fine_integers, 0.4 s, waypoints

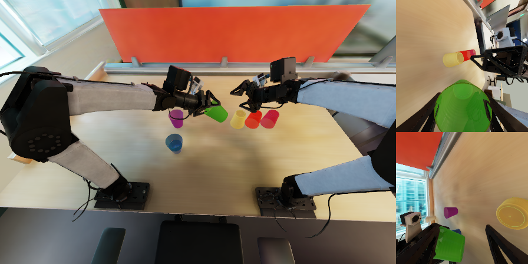R 368 -150 182, 49 64 -59, -10 -63 -77, 82. L 315 -36 182, 27 -82 -50, -24 -56 79, 74. Camera -86 -1 567, 58 4 -82, 4 -100 -2
36759,-14970,18236,-22234,3861,-5342,8157,31481,-3620,18215,21252,-1091,4408,7380

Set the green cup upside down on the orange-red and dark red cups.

36812,-13456,22491,-19128,4056,-5300,8196,34441,-1729,21853,18736,395,3562,6822
